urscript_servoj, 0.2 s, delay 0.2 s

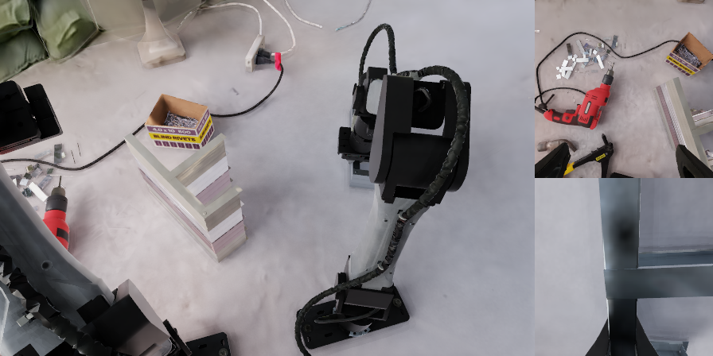R joints -23 104 64 -39 0 0, 325 -303 31, 17 -7 -98, -39 -92 0, 15. L joints 26 78 110 -89 7 11, 254 265 362, 54 13 -83, 22 -98 -1, 93. Camera -123 31 712, 55 -15 -82, -26 -96 0
servoj([-0.3981, 1.8117, 1.1110, -0.6861, -0.0031, -0.0047]) # right
rq_move(215) # right
servoj([0.4580, 1.3622, 1.9262, -1.5569, 0.1272, 0.1982]) # left
rq_move(0) # left

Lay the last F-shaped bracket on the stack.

servoj([-0.3064, 1.5882, 1.2141, -1.0441, 0.0113, 0.0646]) # right
rq_move(255) # right
